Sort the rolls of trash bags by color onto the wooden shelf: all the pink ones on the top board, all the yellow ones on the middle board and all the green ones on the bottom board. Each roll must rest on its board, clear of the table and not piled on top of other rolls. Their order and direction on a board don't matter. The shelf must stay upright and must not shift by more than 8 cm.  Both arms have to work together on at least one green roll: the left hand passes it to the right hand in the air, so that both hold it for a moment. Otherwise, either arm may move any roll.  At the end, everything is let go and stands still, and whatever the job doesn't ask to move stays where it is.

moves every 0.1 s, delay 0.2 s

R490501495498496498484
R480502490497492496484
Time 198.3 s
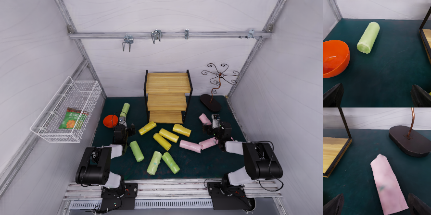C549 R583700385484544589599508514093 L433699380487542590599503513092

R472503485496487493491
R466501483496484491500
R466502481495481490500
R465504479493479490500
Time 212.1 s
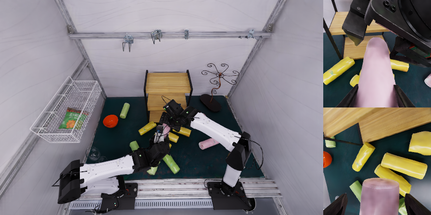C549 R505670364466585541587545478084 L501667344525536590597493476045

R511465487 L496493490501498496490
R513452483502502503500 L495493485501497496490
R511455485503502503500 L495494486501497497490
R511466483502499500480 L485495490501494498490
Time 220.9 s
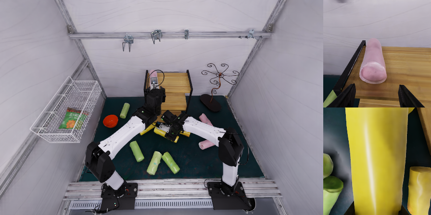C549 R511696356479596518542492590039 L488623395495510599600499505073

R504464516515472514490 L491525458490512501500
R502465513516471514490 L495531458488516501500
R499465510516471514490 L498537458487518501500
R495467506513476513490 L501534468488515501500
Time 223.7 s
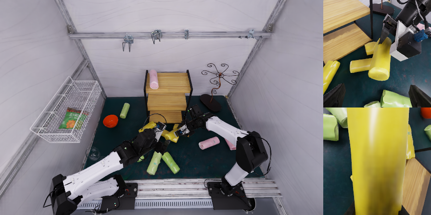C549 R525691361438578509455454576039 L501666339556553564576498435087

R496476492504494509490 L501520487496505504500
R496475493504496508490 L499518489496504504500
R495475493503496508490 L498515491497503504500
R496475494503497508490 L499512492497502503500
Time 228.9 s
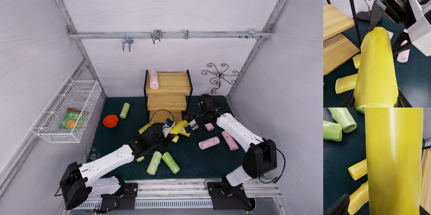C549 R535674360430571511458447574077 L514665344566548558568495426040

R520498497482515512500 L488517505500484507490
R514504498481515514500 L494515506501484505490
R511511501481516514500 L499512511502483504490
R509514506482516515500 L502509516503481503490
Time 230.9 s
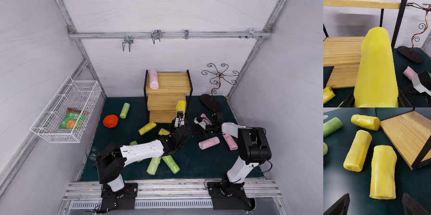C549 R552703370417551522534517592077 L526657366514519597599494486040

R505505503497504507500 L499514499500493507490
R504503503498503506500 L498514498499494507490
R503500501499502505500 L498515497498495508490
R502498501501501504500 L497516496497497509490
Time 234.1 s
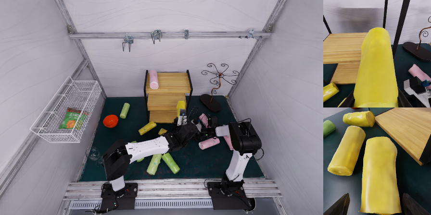C549 R545717373414546522537527589077 L526660372507528596600500493040

R497500509504502498500 L509499546
R497501506503501498500 L507495535
R497502504502501498460 L506498535
R497502503502501498460 L507501538
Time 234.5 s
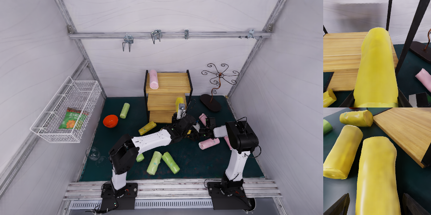C549 R544717375414546524539525589077 L527663384505530595600501494040

R497501503502500498460 L508503547
R497501503502500498460 L504503538
R497501503502500498460 L503508536
R498501503502500498460 L506511535
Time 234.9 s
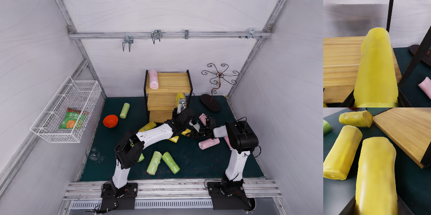C549 R544717375414545525539525589048 L528665395505530595600501494040

R499501503 L507508529501502498490
R500501502 L504510527
L503508524
L504502522502501497490
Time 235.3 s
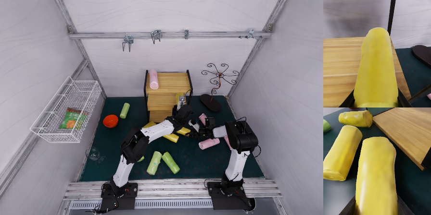C549 R543717375415546525539523589048 L528670402506532595600502493040

R501500502 L503502520502501497490
R502491503 L501499514502500498521
R505484504 L502497511502500498521
R508470505 L502495509502500497520
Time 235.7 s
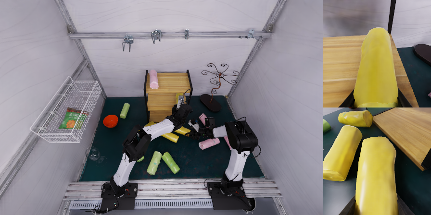C549 R543717375415546525539523589048 L529672406507532595600502492041

R511456506 L501499507
R512446507 L499505506
R514440500503503501490 L498506496
R517441492502506500490 L497507487
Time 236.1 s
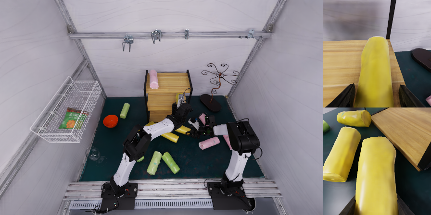C549 R544711377417550525540524588048 L530669407508528596600499492060

R514453487500506501490 L497507484
R511463486499508500490 L495502472
R509473485497511499490 L496487460
R508477484497513498490 L496478452502499497500
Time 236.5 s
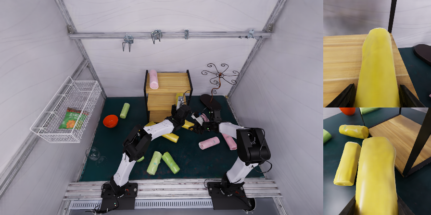C549 R548697377420552532547519586047 L529675405507532595600503492060

R504474485499517497490 L488480454501501496518
R498473487501519497490 L477489458499502497518
R497478490501516498490 L476497471498501498510
R496478495503518499490 L471502479496503498500
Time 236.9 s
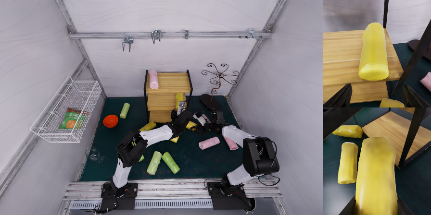C549 R549693372430559541561518578047 L527671390511531594599503488078

R494479498504520498490 L469507483494506498500
R493479497505518499490 L468511485493507499500
R490473500507519501490 L465509490493509498500
R491470503509521502490 L466511491492511498500
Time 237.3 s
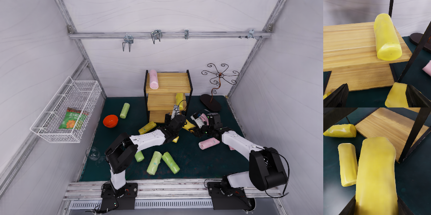C549 R545692368441564550572514568047 L517673384513536592599502485079

R487469502509521502490 L464515490491512499500
R486466502511521503490 L465516492492514500500
R487463505512522504490 L466518491492515500500
R487460507513522505490 L466520491491516500500
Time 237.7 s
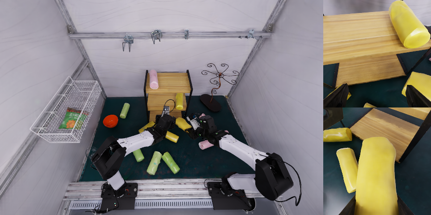C549 R539689365453566559582507556047 L504677383520543588597499478079

R493460510512518506490 L479514491493514499500
R492456512513519507490 L481513490494515499500
R490457511513519507490 L478517489493516499500
R484458507513520506490 L470522488492517500500
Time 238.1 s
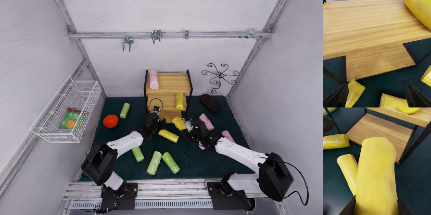C549 R535685364465563570590502544047 L492681383529548583595497469079

R489466508511516506490 L477516490494513500500
R493468509511518506490 L481516487494515499500
R494468509511519506490 L480519485493517499500
R489465507512520506490 L470524485492518499500
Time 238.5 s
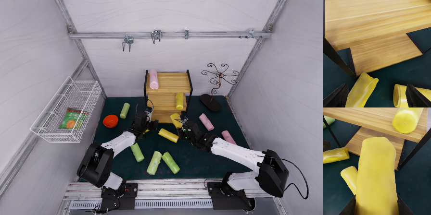C549 R528679364474557578594498533047 L482686383536553577592495460079

R491467506511516507490 L477520485493514499500
R494468508512517507490 L483521482493516498500
R495469509512518507490 L483525480493518497500
R491468508513518507490 L476530481492518497500
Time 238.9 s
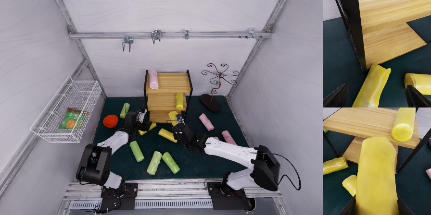C549 R523675364484550585598496521047 L471690383544555571587492452079

R494471507511515507490 L480530481491515497500
R498472508511515507490 L489527479492515497500
R501474509510514506490 L493521480493514496500
R499475508509513506490 L493518482494513496500
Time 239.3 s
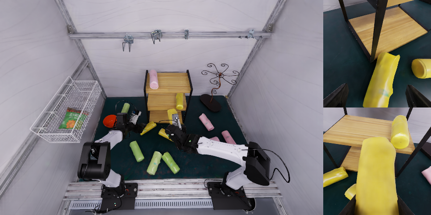C549 R518671365493543590599495510047 L461696381551558563582489444079

R500477507508511505490 L492516485495511496500
R502479506508510505490 L496511487496510496500
R503480506507509505490 L499507489497509496500
R503482505506508505490 L500506490497507496500
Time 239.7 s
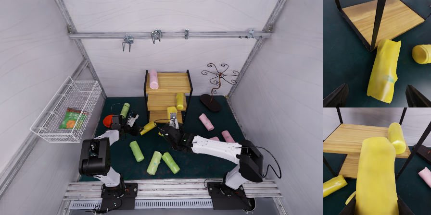C549 R515668366500538592600495502047 L456702379557559557577486438079

R502481505506507505490 L499506490496507496500
R502481504506506505490 L498507490496506496500
R502482504506506505490 L498506490496506495500
R502483504505506505490 L501505490496505495500
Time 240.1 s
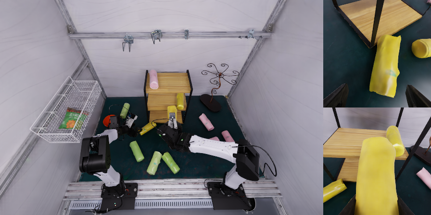C549 R514667367504536593600496497047 L454703378559559555575485435079

R503484504505505505490 L504503491496504496500
R505485504504504504490 L505502492496503496500
R506485503504504504490 L505501492496503496500
R505485503504504504490 L505501492496503496500
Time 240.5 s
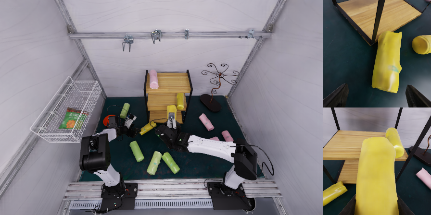C549 R513667367506535594600496496047 L453704378561559554573485434079

R505485503504503504490 L505501492496503496500
R504486503503503504490 L504502493497502497500
R503489503503502504490 L502502495498501498500
R503490502502501504490 L501501497
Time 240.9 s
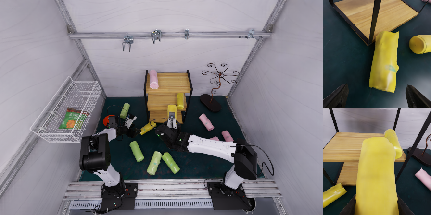C549 R514666367507533594600497494047 L454704376563558551572482433079

R502493501501501503490
R501494500
R501494500
R501495500
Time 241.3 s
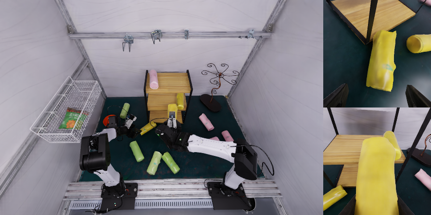C549 R514665367507532594600499493047 L454704376564558550571480432079

R501497500
hold
hold
hold
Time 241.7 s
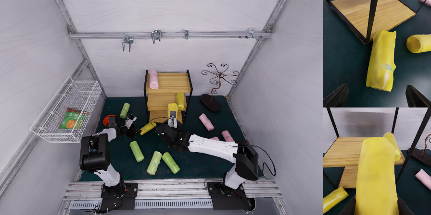C549 R514663367507532595600500493047 L454704376564558550571480432079

hold
R497501515502501499490 L507512503
R493502529505502499490 L514523506499501499500
R492503533505502499490 L515525507
R493509539503501498490 L517522509
R495510541501499497490 L516516512
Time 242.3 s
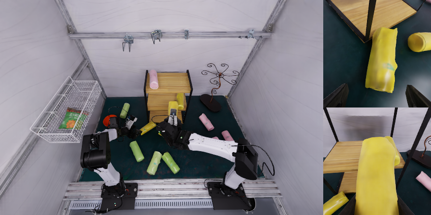C549 R514661373509528596599503490047 L457710376565559548570478432079

R496508545500498497490 L517516514503498501500
R495508547499496498490 L512513512502498501500
R492511547499495498490 L507507509502498501500
R490514546498494498490 L502501509502497501500
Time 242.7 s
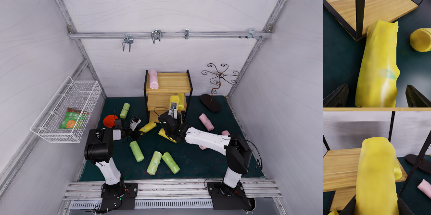C549 R517660386514526596599502485047 L462716377566558547569477431079

R490523545498493497490 L502500507502498501460
R490529543498493498490 L502501505501498501460
R489528530498493498490 L503502503500499501460
R488526524498493498490 L502502503500499501460
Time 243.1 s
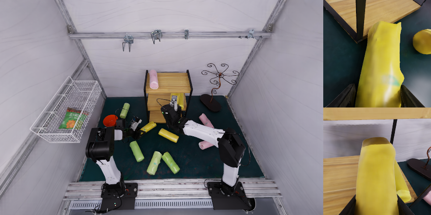C549 R519663400515526596599502484047 L462716379566557549569479431045

R487522521499493499490 L502502503500499501460
R487518519499494500490 L502502503500499501460
R489518517499495500490 L501502502
R490517512499495500516 L500501501
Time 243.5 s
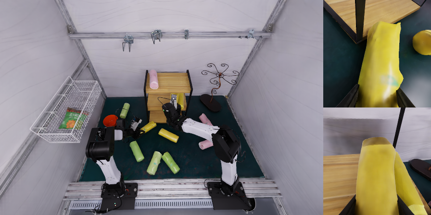C549 R519667406513526596599500486047 L462716379566557549570479431044

R490516508499495500516
R491516506498495499515 L497493501
R492518505497495498500 L495485502
R491518498497495498500 L492470502
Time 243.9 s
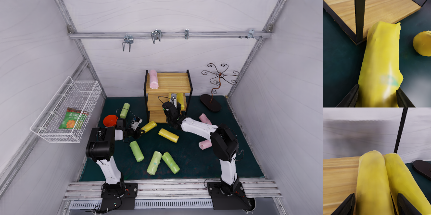C549 R518667408513525596599502486062 L463716379566557549570479431044

R490518490497495498500 L488456503
R490518484497496498500 L487447504
R491516471497496498500 L491441501504499501490
R491510458497497498500 L496443494504498501490
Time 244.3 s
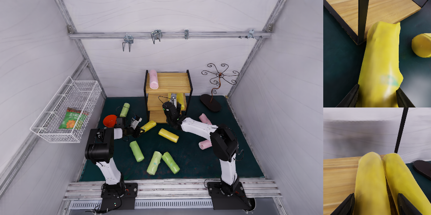C549 R518668407512525596599502487062 L461709380564560548571478433044

R493506454497498498500 L499445492505497501490
R494502454497492498514 L506444490506495502490
R496505455496486497514 L512445489506492502490
R499511465495486496508 L512453490505493501490
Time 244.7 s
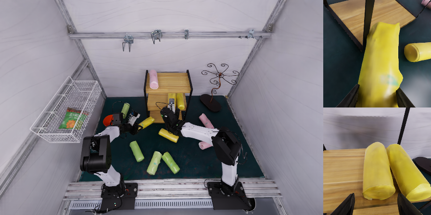C549 R514668395507525596600502492069 L460697378560562551574481436044

R493514469495481497500 L514457488505489501490
R490519470495476497500 L515463485504485502490
R490521474495479496500 L513471487504487501490
R490522475496476497500 L514468487506484501490
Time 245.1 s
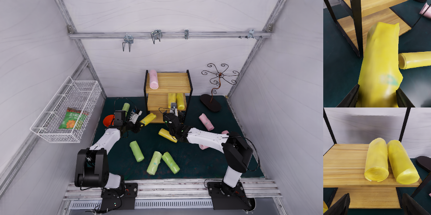C549 R516669386496528596600500504076 L466686374553562558580487441044

R490524476497473498500 L513468488507480501490
R496533473496469497500 L517467487509476502490
R498534475496467497500 L516463488512474501490
R499533477497467498500 L508464495513470500490
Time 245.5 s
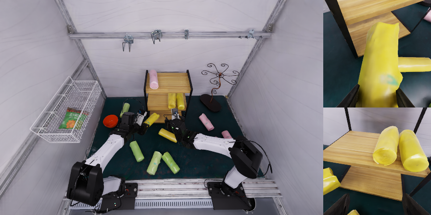C549 R516676378477533592597498525076 L476680368543562566587493451044

R498533475497465499500 L502467499514468499490
R497535472497464499500 L498466503515466498490
R498536470498463499500 L497463506517466497490
R498534468498464500500 L495460510518467496490
